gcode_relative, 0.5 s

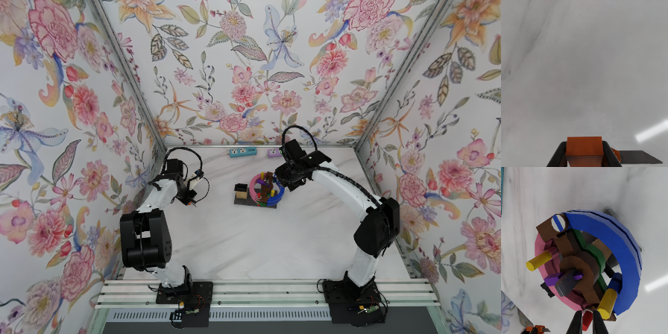R 370 -61 187, 34 27 -90, -71 -55 -43, 8. L 362 341 91, 35 0 -94, -57 -79 -22, 23. Camera -128 70 892, 63 -1 -77, -1 -100 0

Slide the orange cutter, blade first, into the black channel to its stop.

T1 G91 G1 X0.0 Y0.0 Z0.0 A0.0 B0.0 C0.0 S8.4
T2 G91 G1 X15.9 Y-44.6 Z14.3 A-11.5 B-13.7 C9.3 S0.0
